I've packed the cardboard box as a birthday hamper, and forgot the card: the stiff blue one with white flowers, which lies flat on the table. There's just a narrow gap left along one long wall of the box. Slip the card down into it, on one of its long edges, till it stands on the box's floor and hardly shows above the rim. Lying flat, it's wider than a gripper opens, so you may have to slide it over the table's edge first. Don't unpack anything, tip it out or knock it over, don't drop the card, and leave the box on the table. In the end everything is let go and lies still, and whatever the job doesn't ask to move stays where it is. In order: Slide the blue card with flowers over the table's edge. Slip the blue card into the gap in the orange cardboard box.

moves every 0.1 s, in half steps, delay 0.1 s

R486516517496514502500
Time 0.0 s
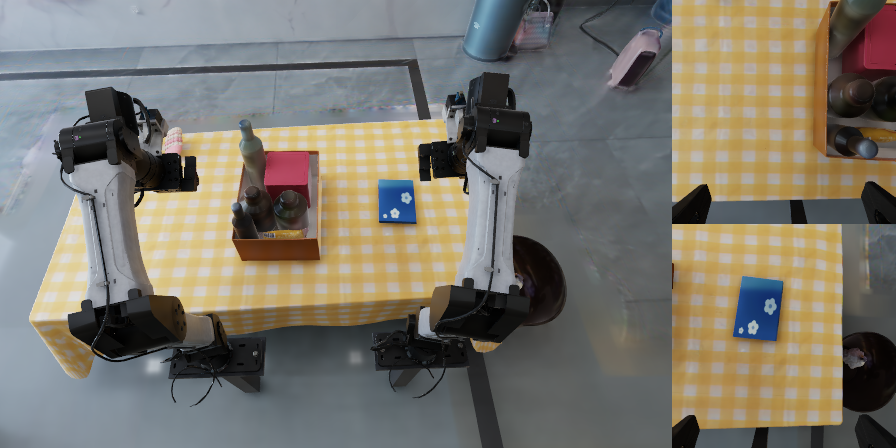C558 R555646373499587549600498505095 L418648366497589545600500506095

R471532534494530506500
R461548549491544511500
R464556558490556512500
R472554561492564512500
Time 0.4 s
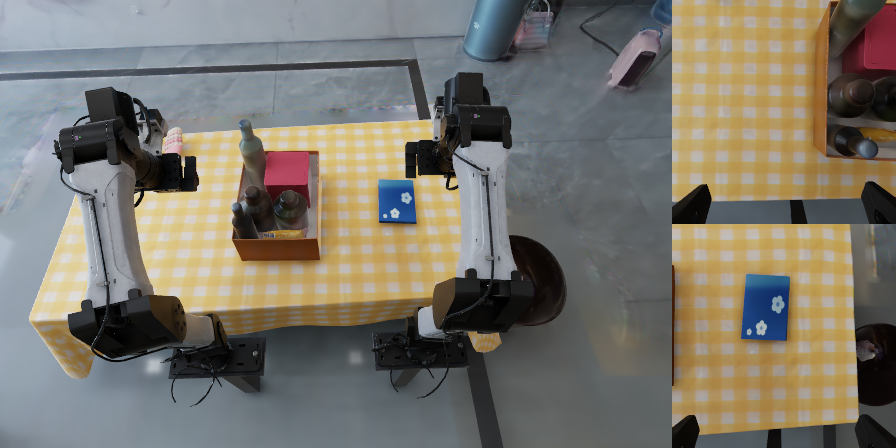C558 R549652378501591542600501493095 L418648366497589545600500506095

R472554561493566510500
R471554555496568509500
R472556554496568509500
R473558552496568509500
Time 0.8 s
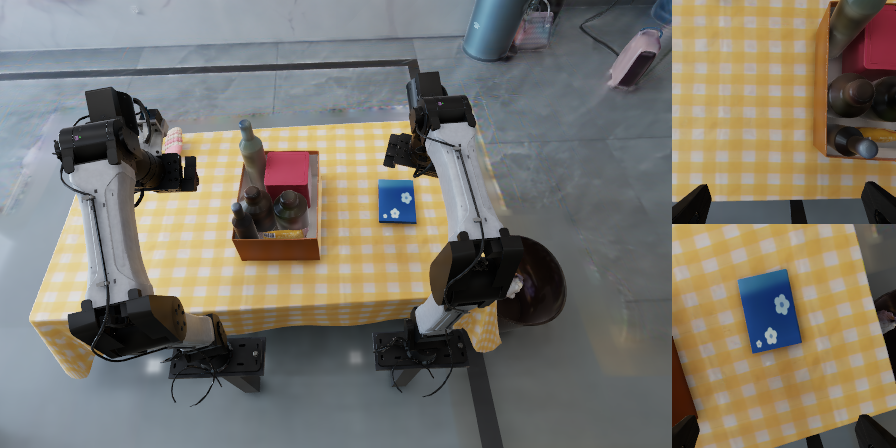C558 R542662386508593535594504466095 L418648366497589545600500506095

R473560552496566509500
R473558552496566509500
R472554554496564509500
R472554551499564509500
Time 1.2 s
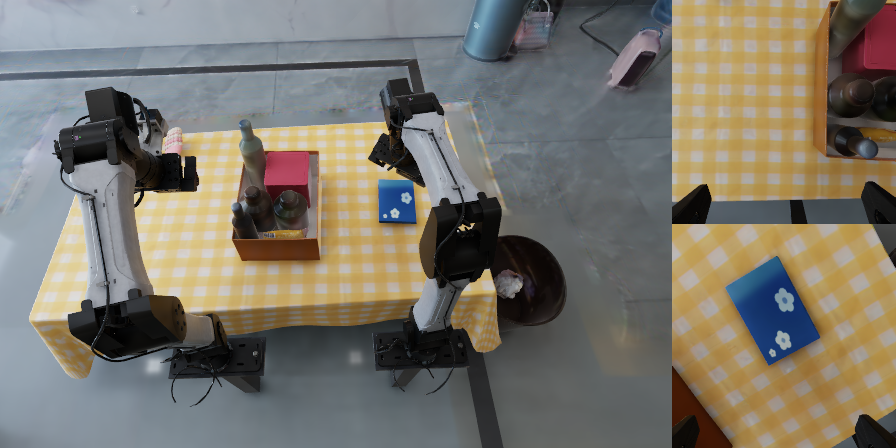C558 R537674393513596524580505440095 L418648366497589545600500506095

R471558548497564508500
R473564542495562508500
R473566542495562508500
R473570537495562508500
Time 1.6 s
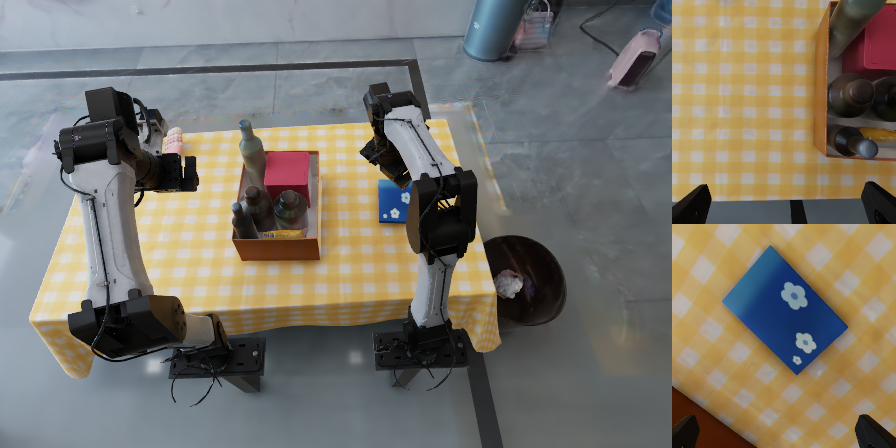C558 R532685400514598516559504420095 L418648366497589545600500506095

R471572534493562510500
R469574532493560510500
R468576531491560511500
R477554521495544508500
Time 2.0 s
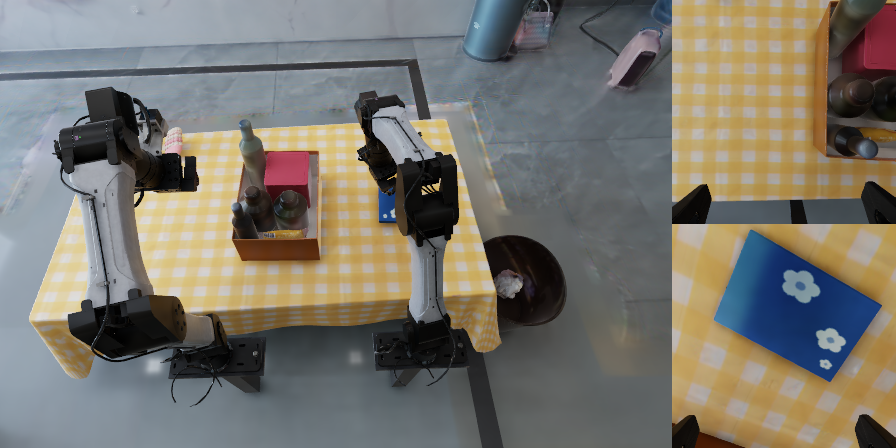C558 R529698406514599508534502406095 L418648366497589545600500506095

R477552516493542507500
R479546510493538507500
R480550513493538507500
R484542502491526506500
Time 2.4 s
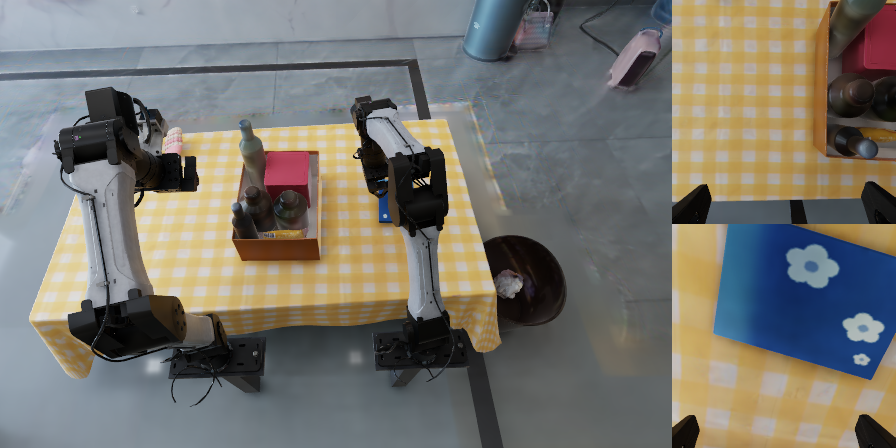C558 R526706410511599504516502401095 L418648366497589545600500506095

R487536501492524505500
R489528502493520503500
R490528505493520503500
R490530501492518502500
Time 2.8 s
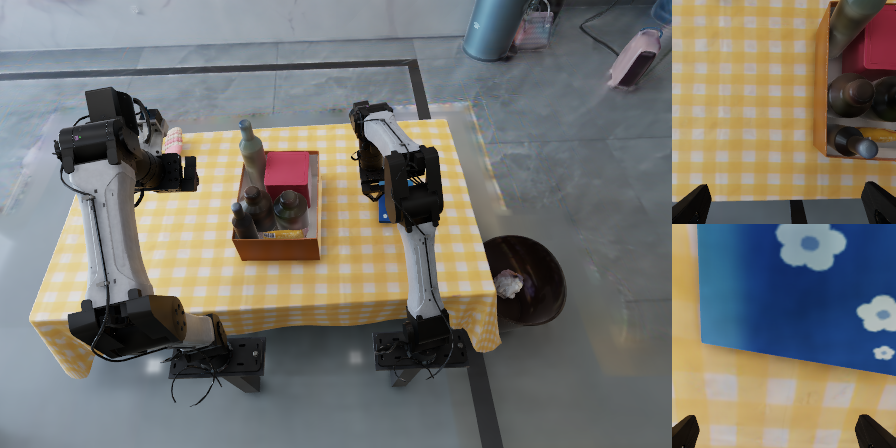C558 R524710411509600501506501400095 L418648366497589545600500506095

R492528497492516502500
R495526497492514502500
R494524498493514503500
R494524498493514503500
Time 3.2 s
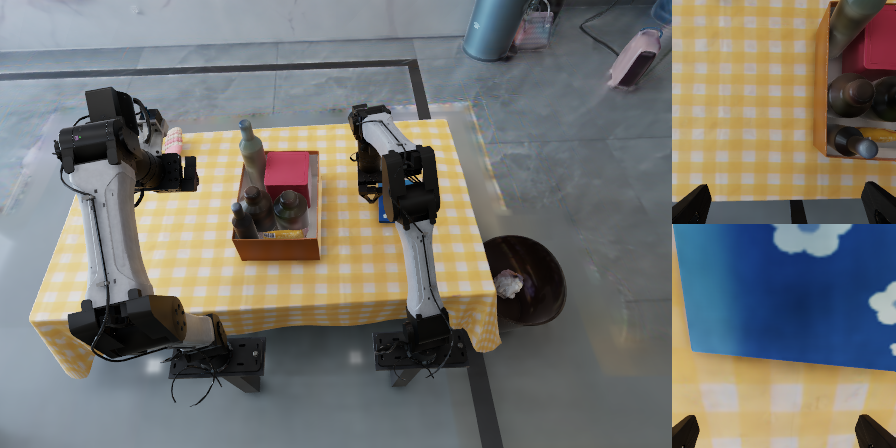C558 R523713411507600499500499400095 L418648366497589545600500506095

R497522498494512501500
R498516496493508500500
R501512496494506498500
R501508496494504498500
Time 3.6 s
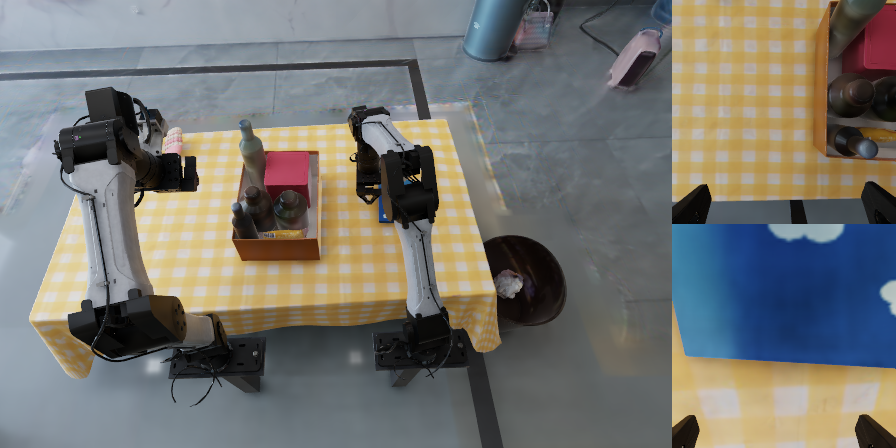C558 R522715412506600499496499400095 L418648366497589545600500506095

R501508491494504498500
R503508492494502498500
R502510489494502498500
R504508491494502498500
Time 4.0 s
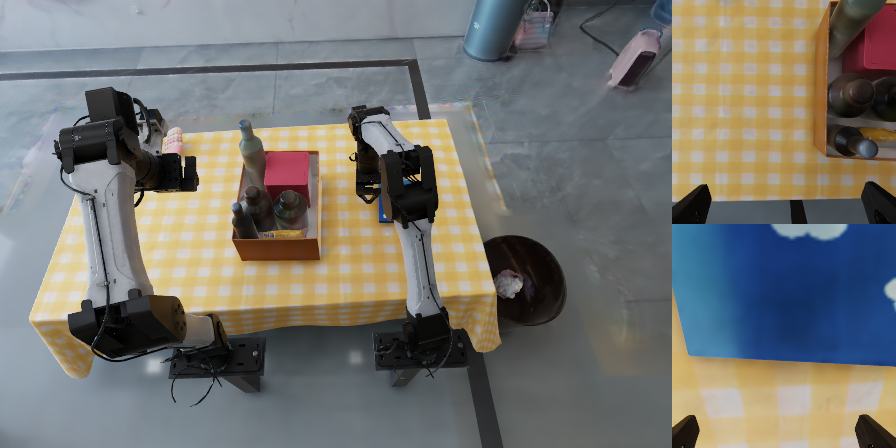C558 R522715412506600499496499400095 L418648366497589545600500506095

R501506491494502498500
R503502492
R501500496
R502498497
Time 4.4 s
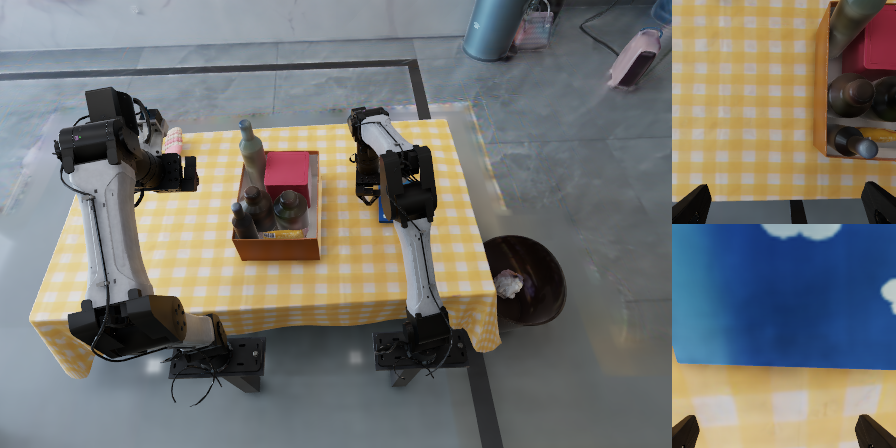C558 R523716411507600496495497400095 L418648366497589545600500506095

hold
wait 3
R502514504
R506530506
R503536507
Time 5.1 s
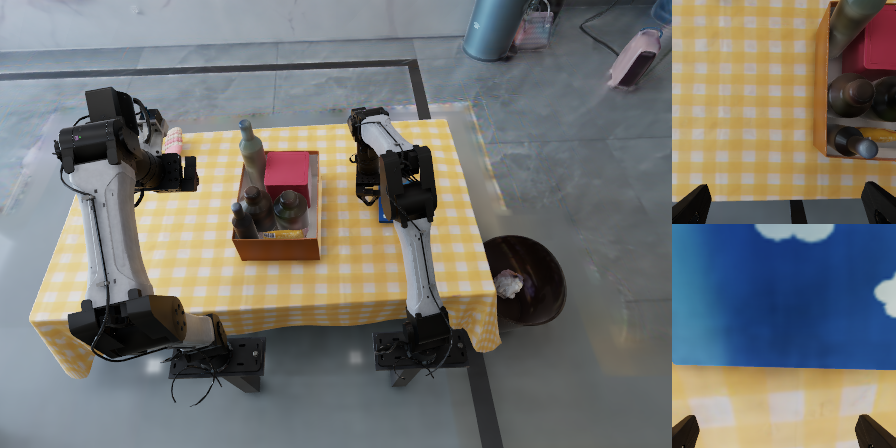C558 R523716411507600496495497400095 L418648366497589545600500506095

R502542504
R506538499
R506532499
R510526499
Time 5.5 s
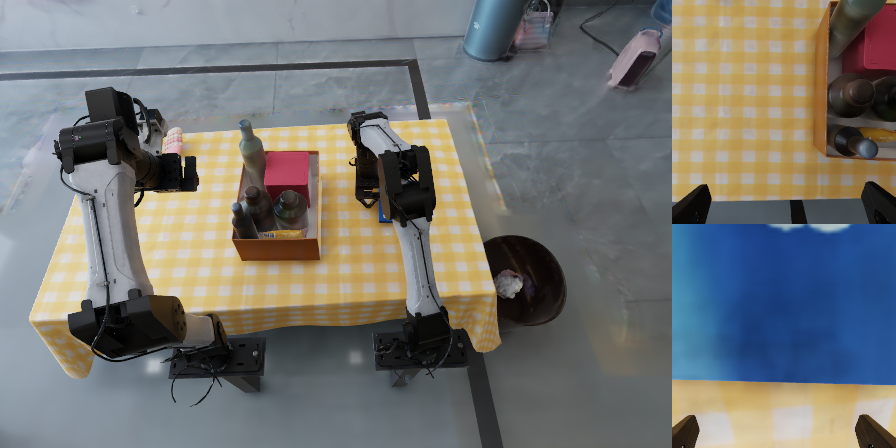C558 R522721411507600496495496400095 L418648366497589545600500506095

R513524502
R524516499
R533508497
R547504495
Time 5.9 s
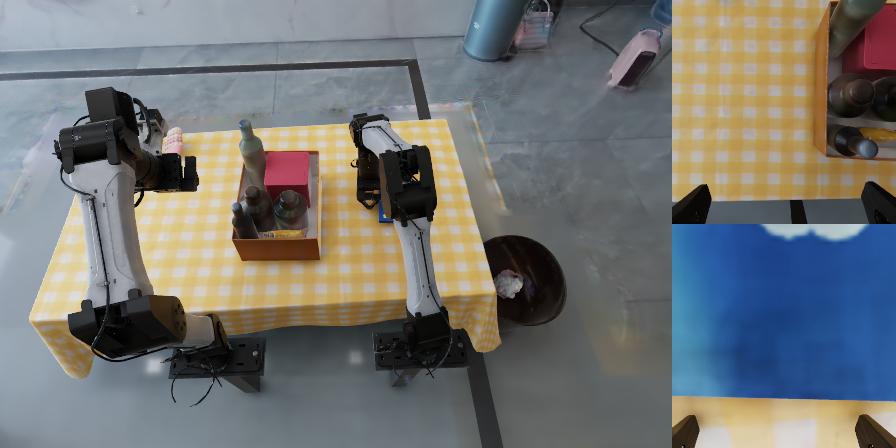C558 R524722412506600496494497400095 L418648366497589545600500506095

R562502493
R580500490
R591498488
R597498487499498494500
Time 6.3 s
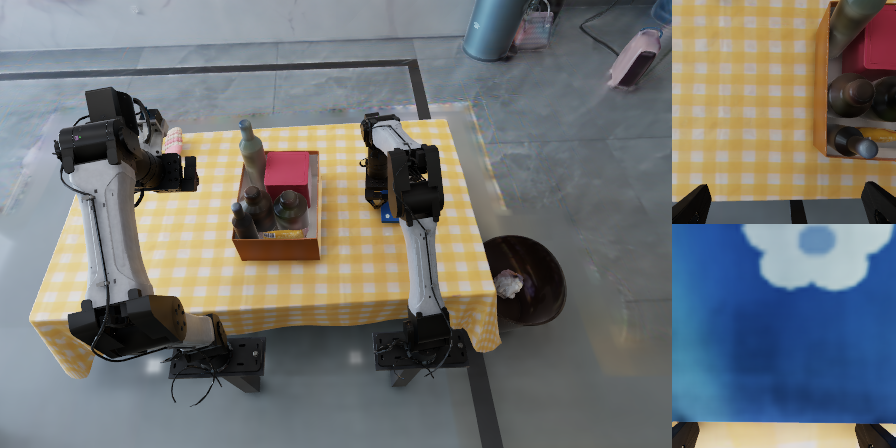C558 R531722412503600496493497400095 L418648366497589545600500506095

R600498486500498493500
R600498486500496493500
R600498486500496493500
R600498486498494492500
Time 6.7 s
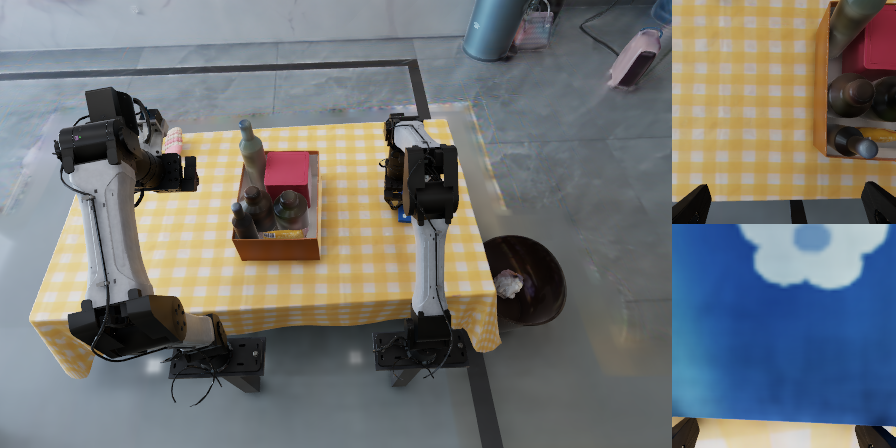C558 R544722411502600496492496400095 L418648366497589545600500506095

R600498486499494490500
R597498487499498490500
R591498488501500491500
R584498493500516493500
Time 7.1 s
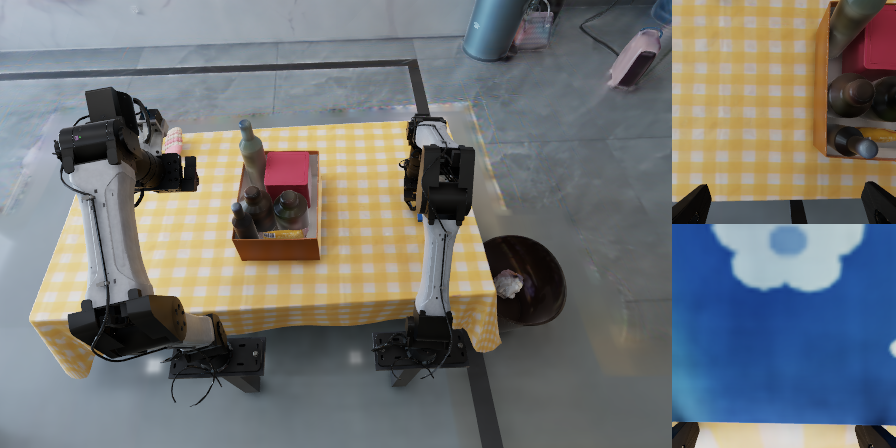C558 R558722410503600496490496401095 L418648366497589545600500506095

R576498497500528493500
R571498501500538493500
R569498504500544493500
R563502496497538493500
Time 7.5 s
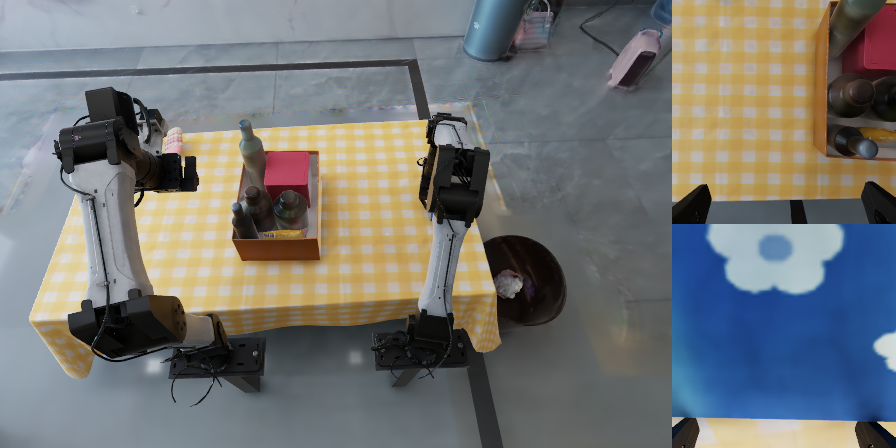C558 R568721411503600496474497403095 L418648366497589545600500506095

R557502489496532495500
R547502483496520495500
R541504481494512494500
R528484487502500494500
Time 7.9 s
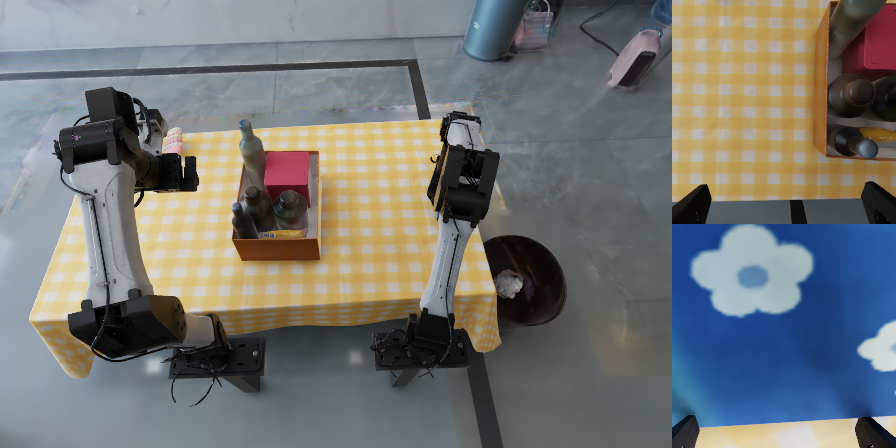C558 R575720410502600496462497408095 L418648366497589545600500506095

R518464490507492493500
R520452491519482493500
R524438492530472491500
R531430501543464490495
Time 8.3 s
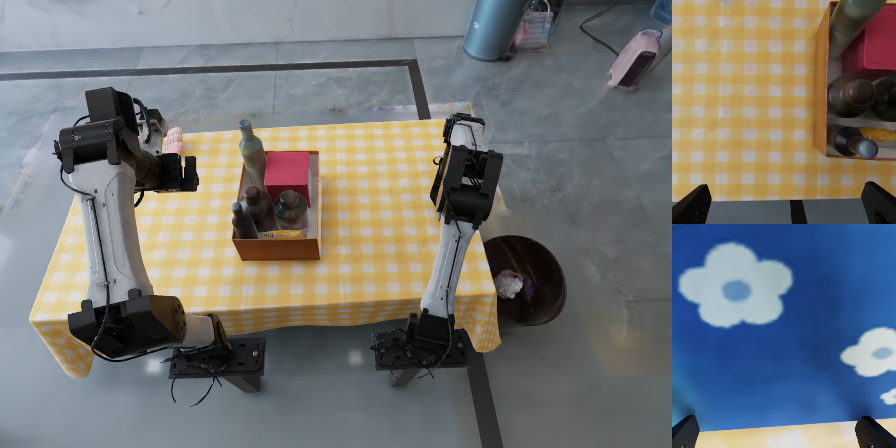C558 R576718407503600497466499406095 L418648366497589545600500506095

R533430515550460490495
R535438520552458491492
R535448523552458491494
R539456521552456491491
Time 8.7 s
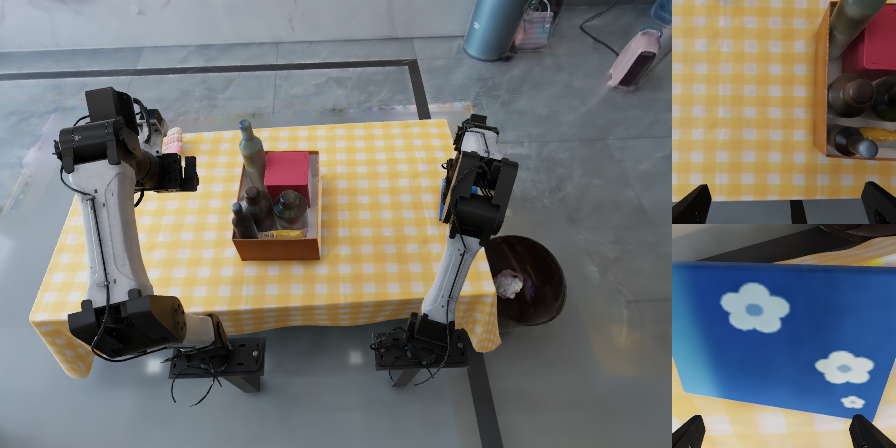C558 R580712404503599516482516403085 L418648366497589545600500506095

R539456521554454490494
R542454523556454491491
R542454523557454489494
R544454524558452488491
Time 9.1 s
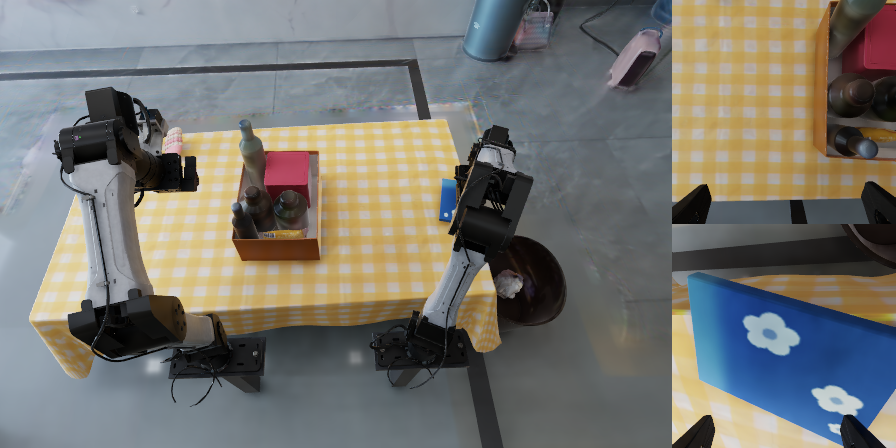C558 R587710402499594534498534406074 L418648366497589545600500506095

R542458520559452486494
R542458520559452486490
R543458518560450484493
R543458518560450484491
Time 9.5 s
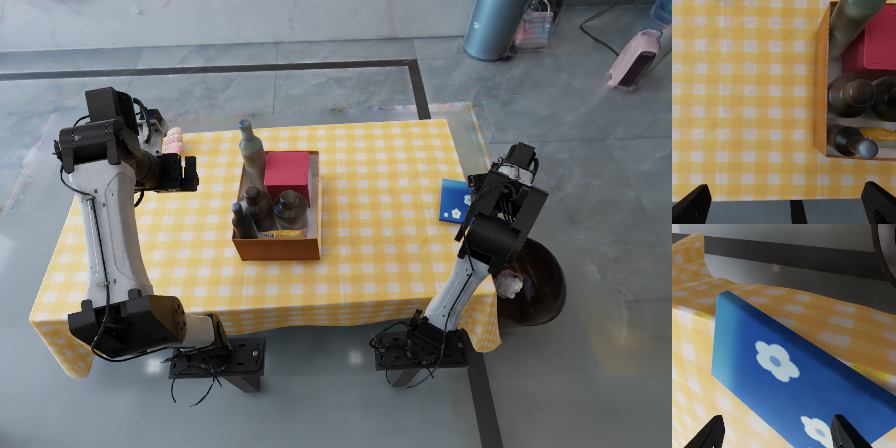C558 R594711400491586550513551415062 L418648366497589545600500506095

R541458517561450483494
R538464515561450483491
R533474512560448484494
R528488509556448487494
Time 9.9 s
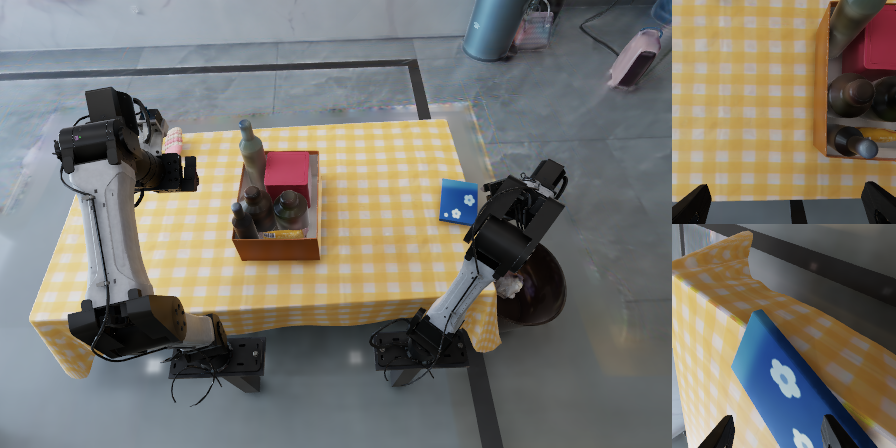C558 R602707399484572567529568433051 L418648366497589545600500506095

R526494505554450487500
R523488508558450485500
R526476512560450482500
R519468515550462482500
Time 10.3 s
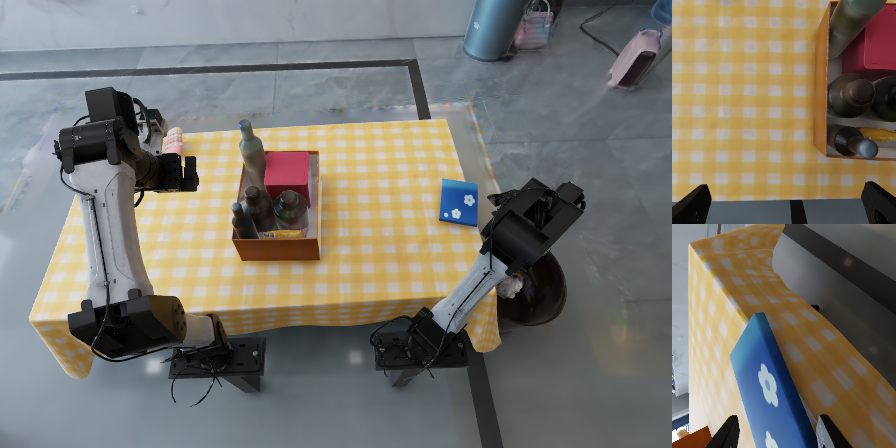C558 R607712397470559575539579453048 L418648366497589545600500506095

R512472510548464486500
R505476508545464489500
R504482505542466491500
R506488499542468491500
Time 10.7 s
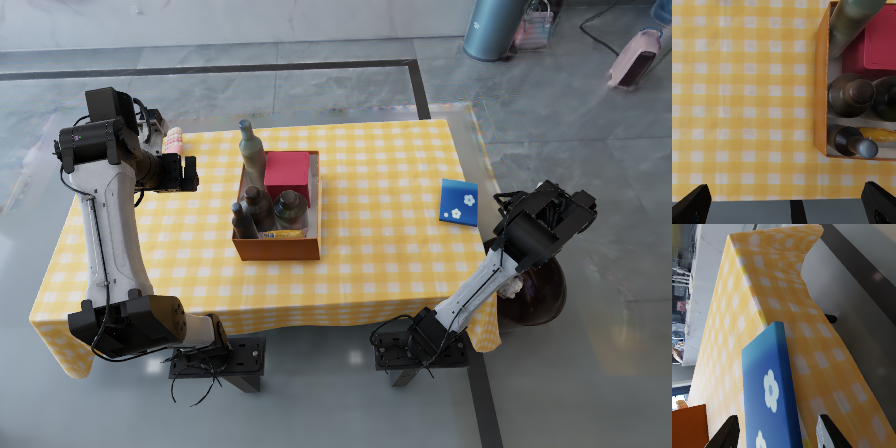C558 R610711398461548578548583472048 L418648366497589545600500506095

R501486496543466492500
R498484499540470493500
R495486497542468494500
R489488495547464495500
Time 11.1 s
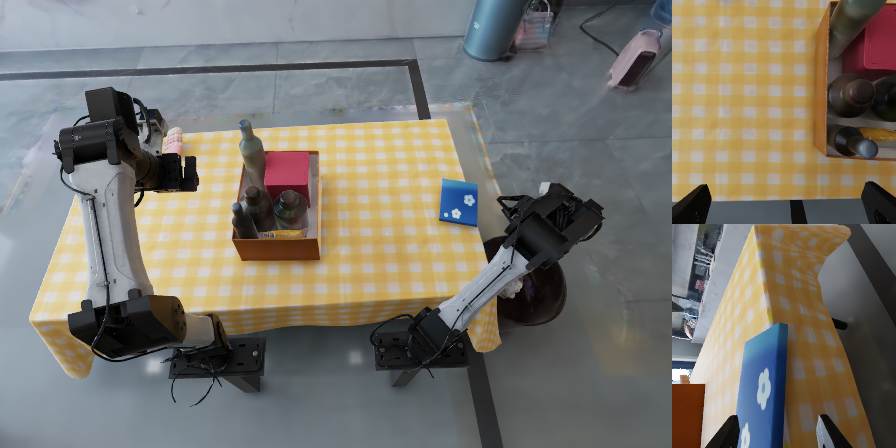C558 R612712397451539578552585490048 L418648366497589545600500506095

R491486496540472497500
R486484493529484500500
R479476489519492503500
R488472497518496502500
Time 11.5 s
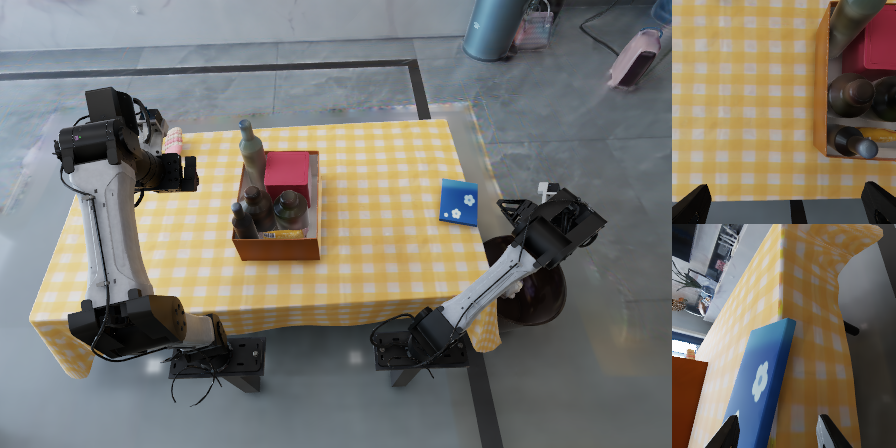C558 R612714397443532576554584506048 L418648366497589545600500506095

R494476498516498501500
R499478502514500500500
R502482504512502500500
R503488502507502500500
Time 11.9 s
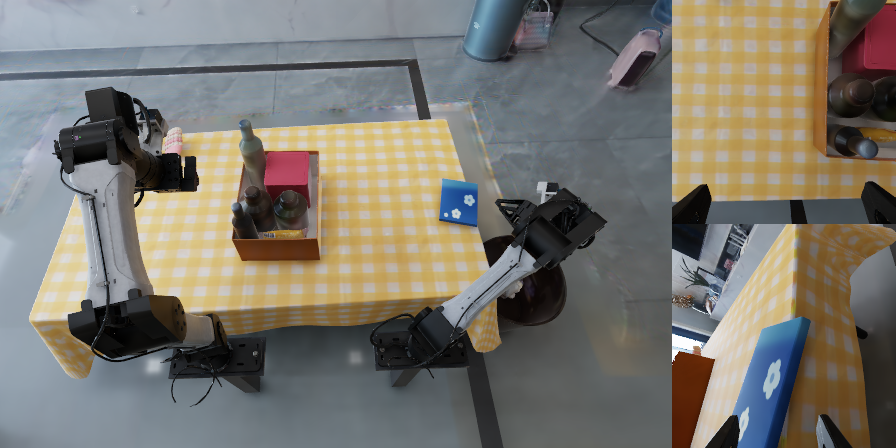C558 R611712397442527576554584511048 L418648366497589545600500506095

R502492501
R502496501
R500498500
hold
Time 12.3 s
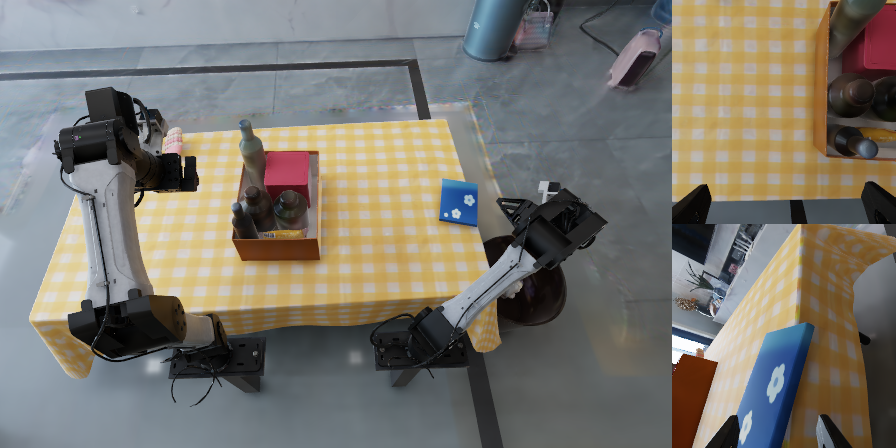C558 R611711397442526577554584512048 L418648366497589545600500506095

hold
R500494500
R500494500
R500494500
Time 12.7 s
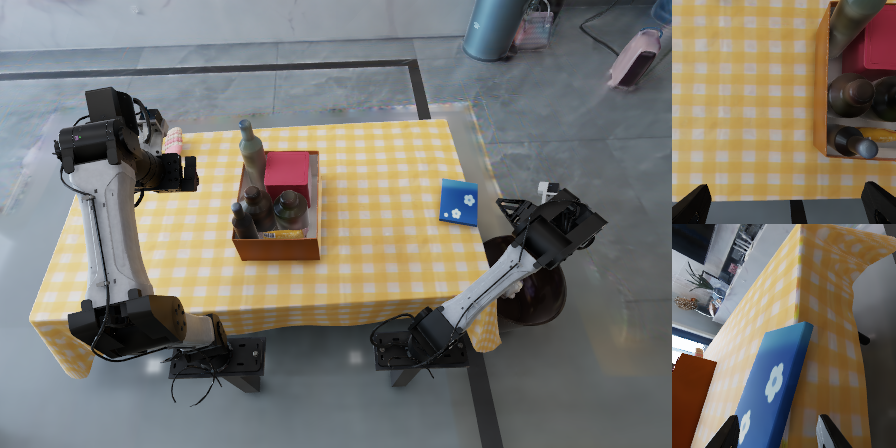C558 R611712397442526577553584512048 L418648366497589545600500506095

R500494500
R500496500
hold
hold
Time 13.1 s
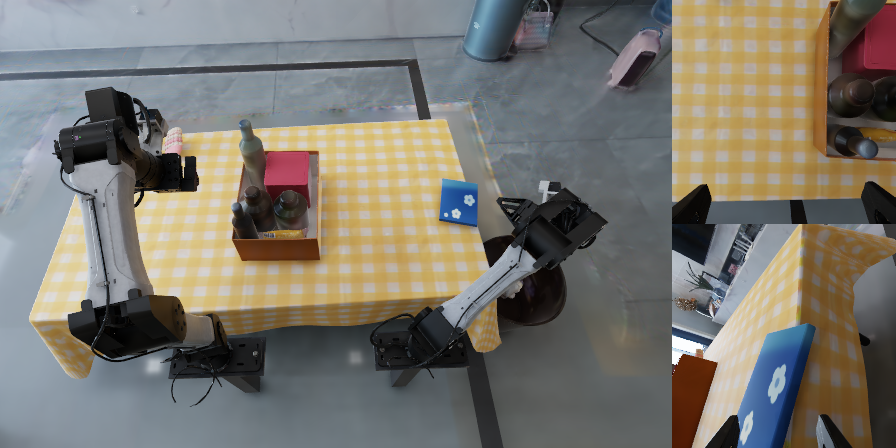C558 R611710397442526578554583512048 L418648366497589545600500506095

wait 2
R497516515491498506500
R494530532484498513500
R486546551471496522500
R477570561461492530500
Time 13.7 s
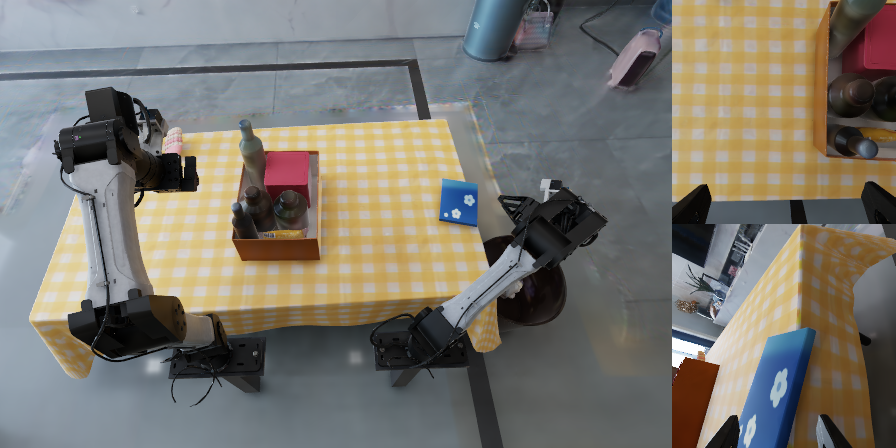C558 R612709400442526577552585510048 L418648366497589545600500506095

R464584558454492537500
R457584544448492543500
R451566530456492534500
R452550526470490521500
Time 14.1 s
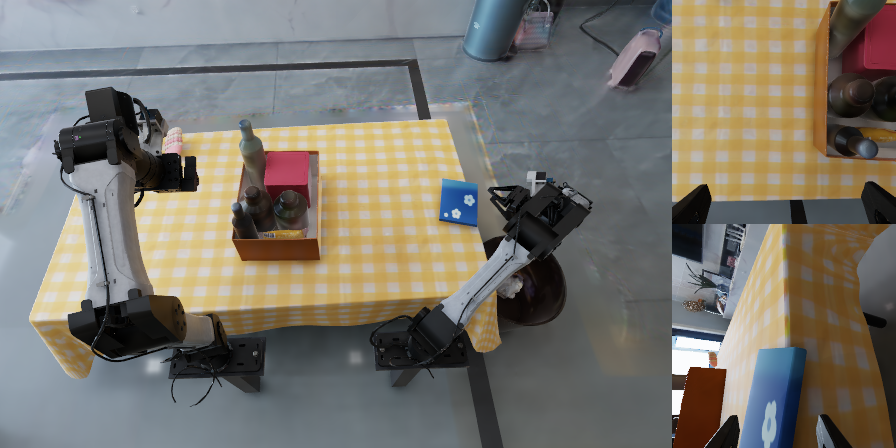C558 R607717410434530569538592497048 L418648366497589545600500506095

R447540523480488513500
R448538525487486508500
R458538520488488507500
R468538513488492507500
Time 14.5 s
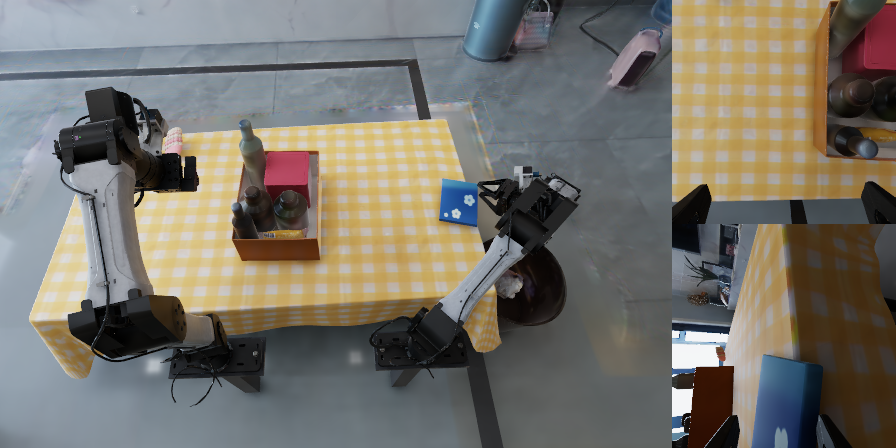C558 R600717415429531564536593495048 L418648366497589545600500506095

R482532502490496505500
R489526498490498505500
R493506496492498505490
R495486497492498505490
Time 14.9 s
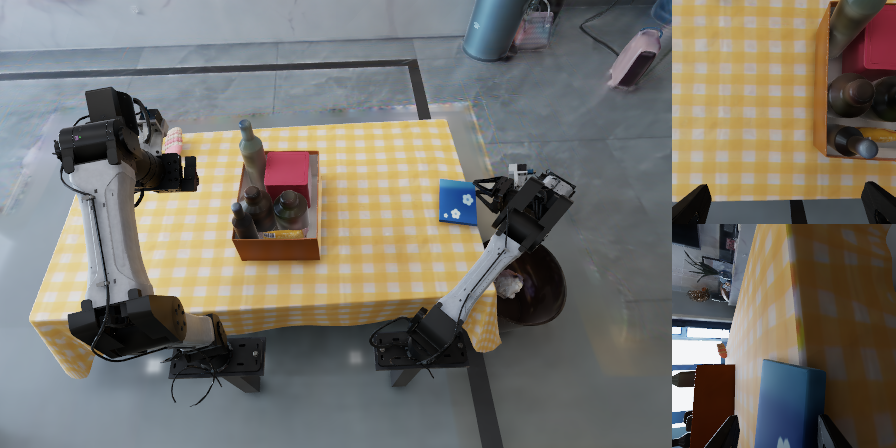C558 R599717415428531562534594494043 L418648366497589545600500506095

R495472497493498503481
R496462499496498499485
R496468499497498498469
R499474502499498497476
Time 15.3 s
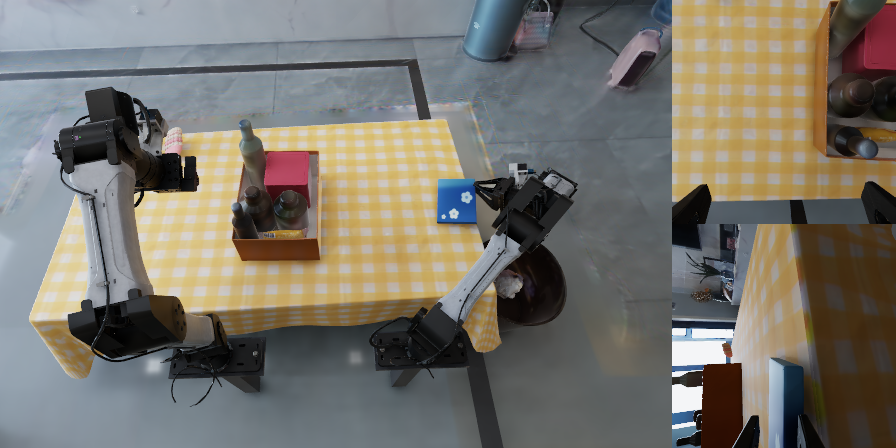C558 R598714415427531562532594491008 L418648366497589545600500506095

R501482503499498497492
R499490502498498499493
R499492502498498499493
R499494502498498499493
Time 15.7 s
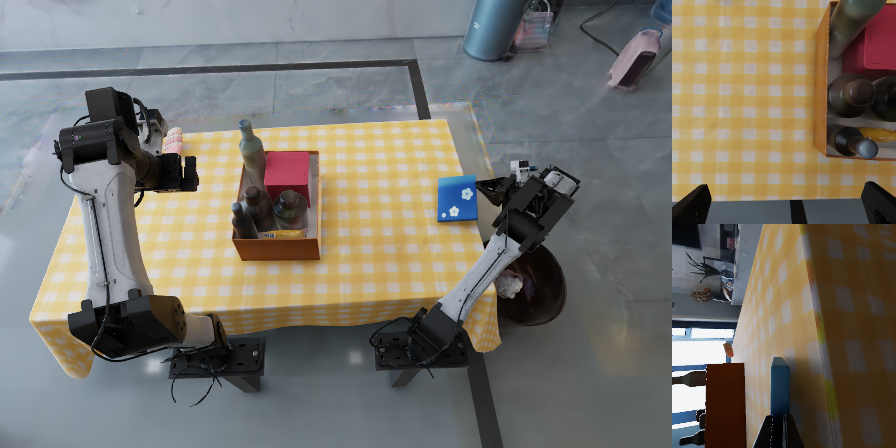C558 R598712415427531561533594491008 L418648366497589545600500506095

R499496502
hold
R497504501
R497504501
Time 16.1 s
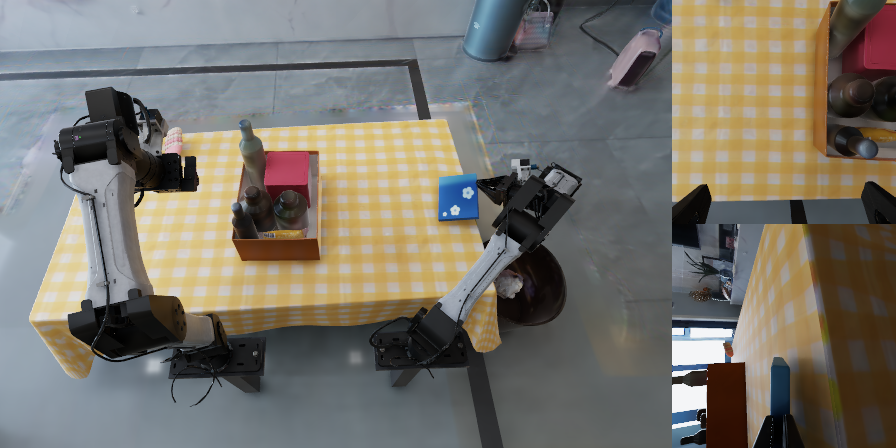C558 R598711415427532561533594491008 L418648366497589545600500506095

R499504502
R497506501
R497506501
R497506501
R497506501
R500506500
R500506500
R500506500
R500506500
R507508497499506504493
R512512496501510510493
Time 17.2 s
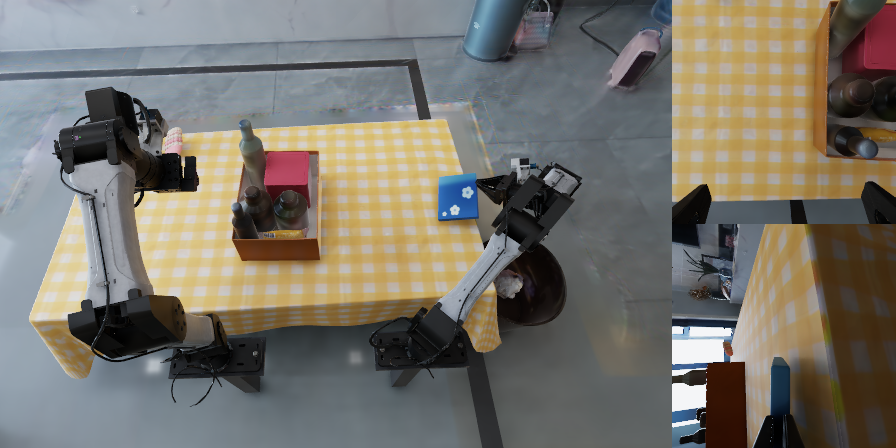C558 R598711415427532561534594492008 L418648366497589545600500506095

R520516491501518517493
R528508494503522521493
R536508492506524520493
R544506495506524516493
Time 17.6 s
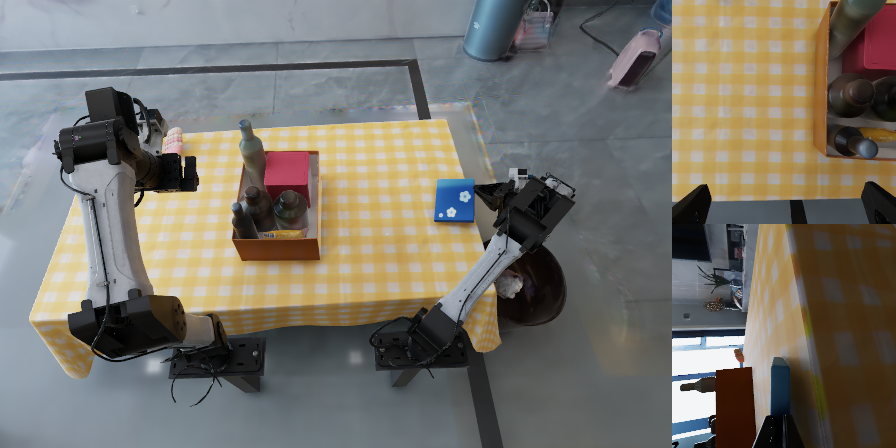C558 R598716413428523566519597486008 L418648366497589545600500506095

R547506497508520510493
R549506498508518505493
R542504501507512500493
R529508500506508499493
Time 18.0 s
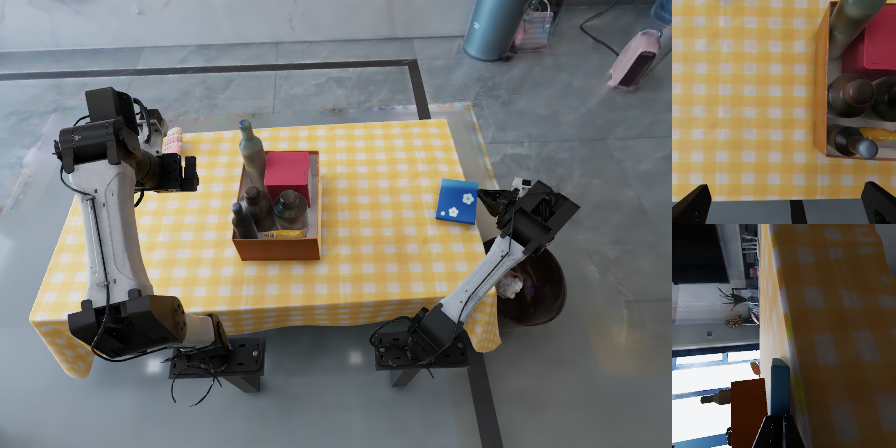C558 R602719413433517572510599487008 L418648366497589545600500506095

R519504500504506498514
R513506499501504498512
R505506496501500496529
R503502495503498492519
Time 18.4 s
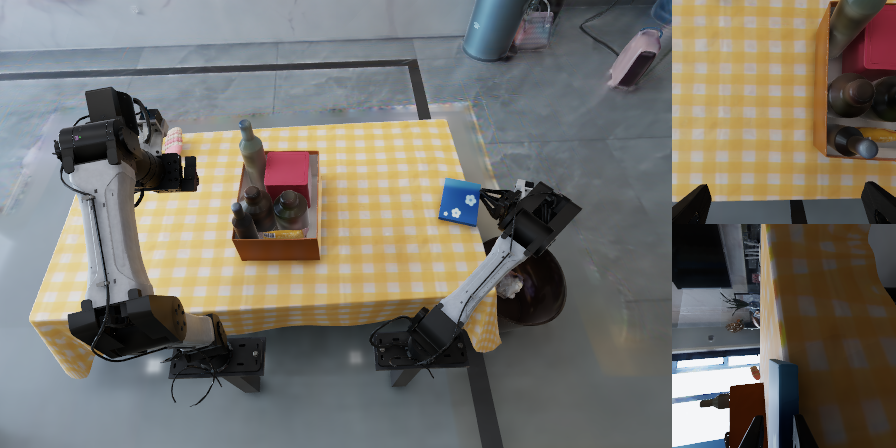C558 R603720413434516573511599488028 L418648366497589545600500506095

R497506493503494488510
R491512492503490485500
R488518490502488487500
R485524486500488488500
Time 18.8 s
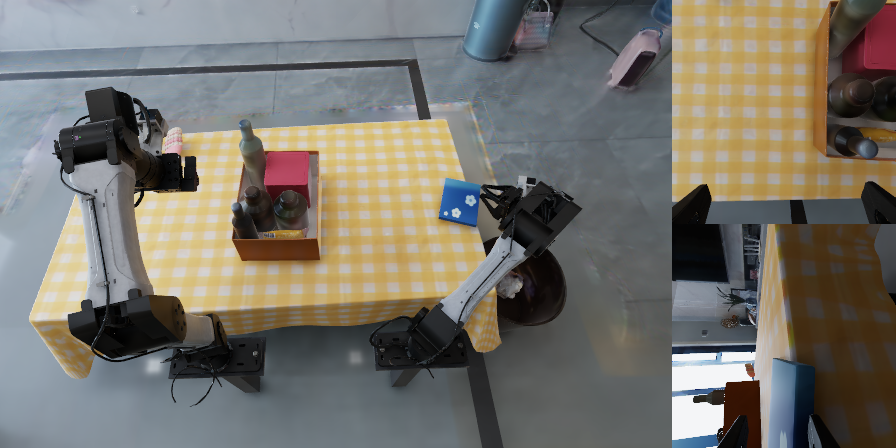C558 R604718413433518572519598492038 L418648366497589545600500506095

R483526486497490493500
R486522488495494497500
R491516492496496499500
R494514494
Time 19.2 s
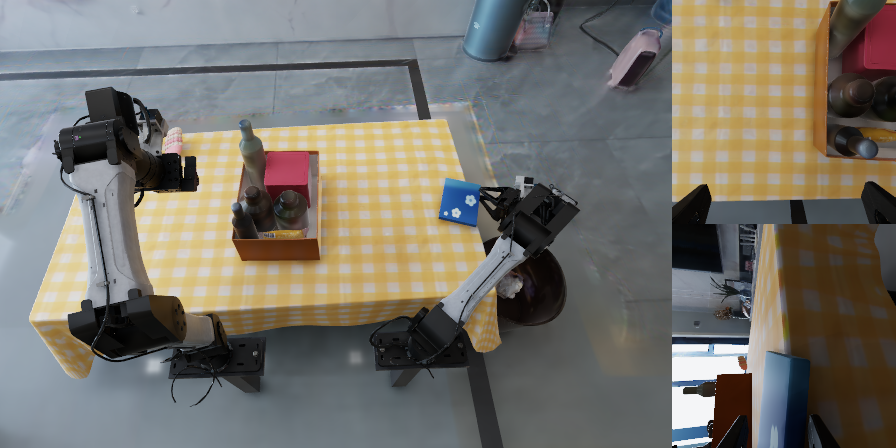C558 R602719412431520569521597493038 L418648366497589545600500506095

R496514495
R496516495
R498514496
R499510497
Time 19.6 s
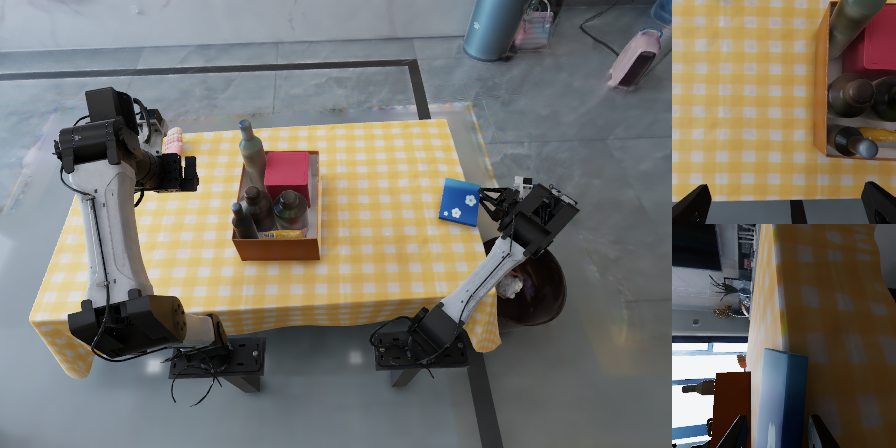C558 R602720411430521569521597492038 L418648366497589545600500506095

hold
hold
hold
hold
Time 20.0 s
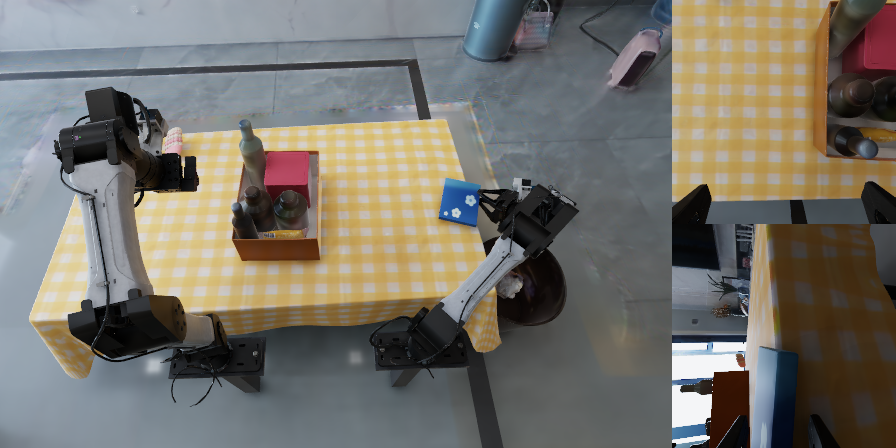C558 R602721411430521568521597492038 L418648366497589545600500506095

R490498505500498500500
R480498509500494500500
R480496509
R487492506
R496482499500500500493
R504470498500500500493
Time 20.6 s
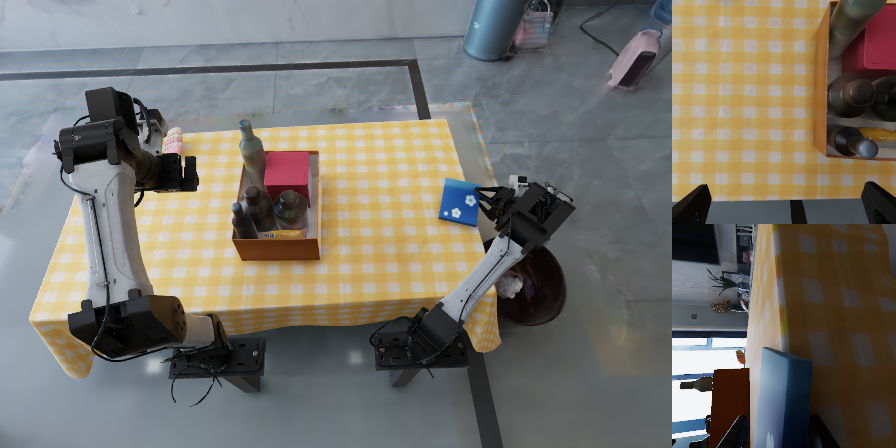C558 R599720413428521566522597493035 L418648366497589545600500506095

R505462496500502500484
R506450499500500500488
R506454499501500498475
R506456502504500498481
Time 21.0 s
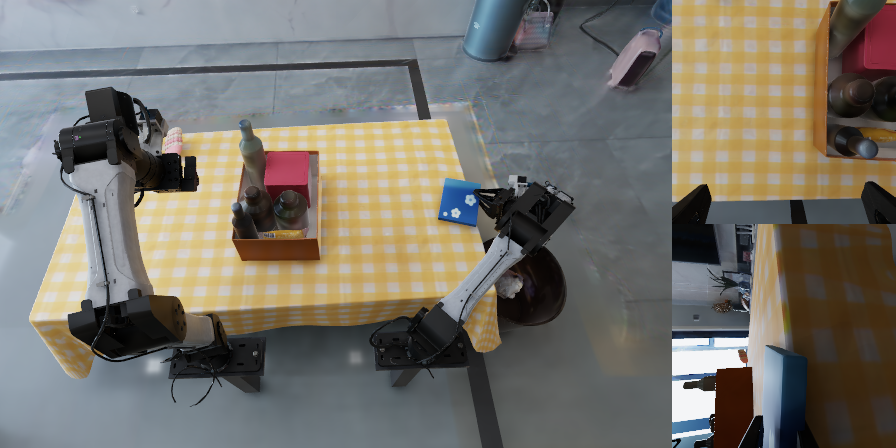C558 R599719412428521566520598491010 L418648366497589545600500506095

R504464501505502496491
R504466501504502498491
R504468501504502498491
R506464502
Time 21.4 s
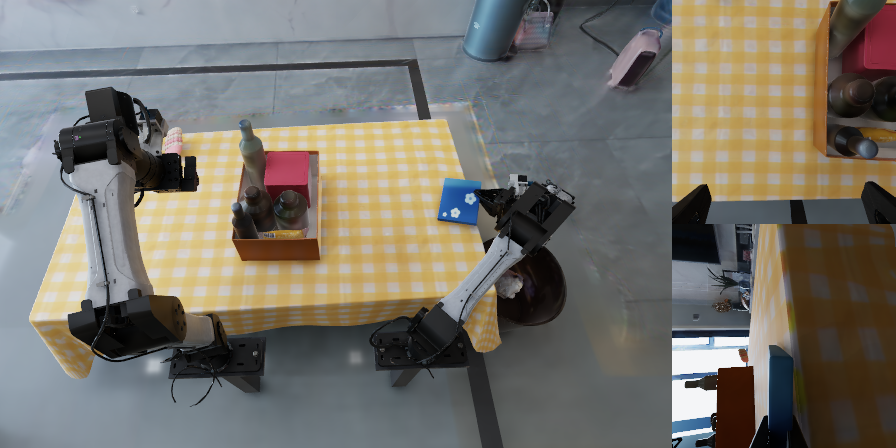C558 R599719412427521565520597491010 L418648366497589545600500506095

R506466502
R504474501
R503486499
hold
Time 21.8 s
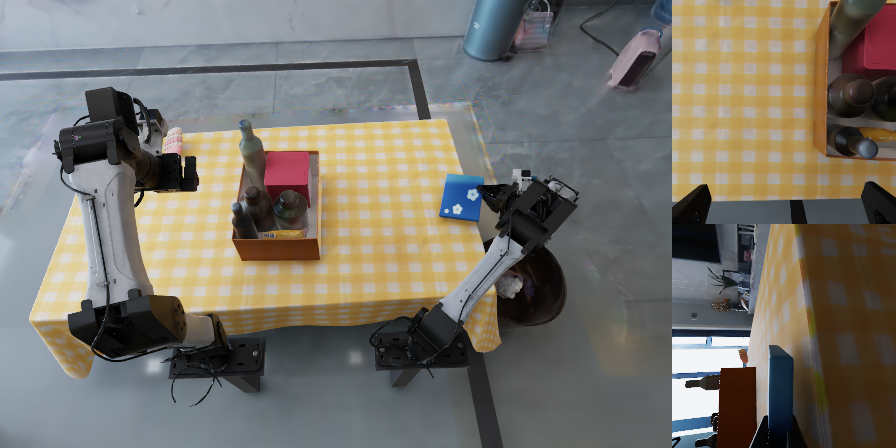C558 R599714413428522566523597493010 L418648366497589545600500506095

R501506498
R501506498
R501504498
R500504500
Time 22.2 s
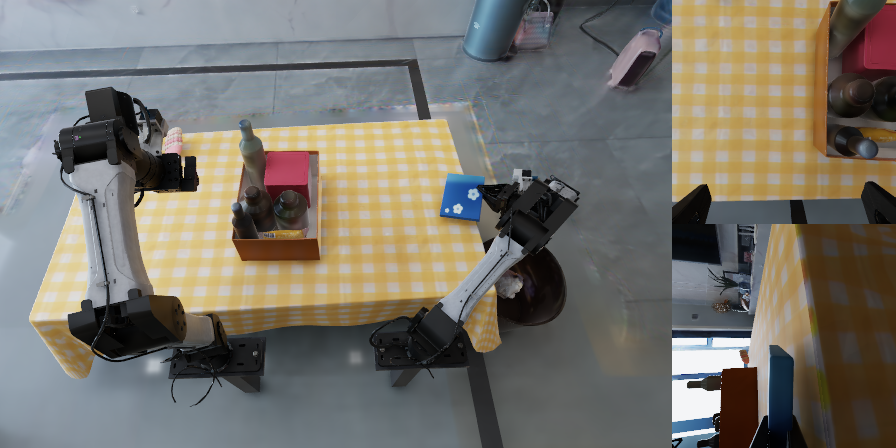C558 R600714412428522566522597492010 L418648366497589545600500506095

R500504500
R497504501
R497504501
R500504500
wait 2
R489480498500500493491
R479456496501498484491
R456424490502496468491
R449390498508496451491
R429382499509494442491
